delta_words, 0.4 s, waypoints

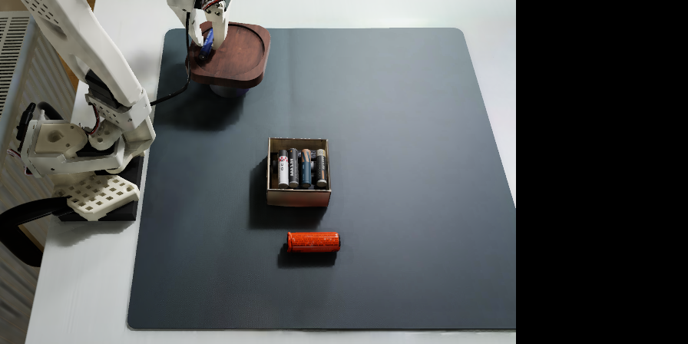R -50 408 423, 1 100 1, -97 1 26, 12. Camera 476, 0 85 52, 100 0 0

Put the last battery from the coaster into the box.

R right 1 up 10 near 2 tipnear 1 tipleft 1 close 11
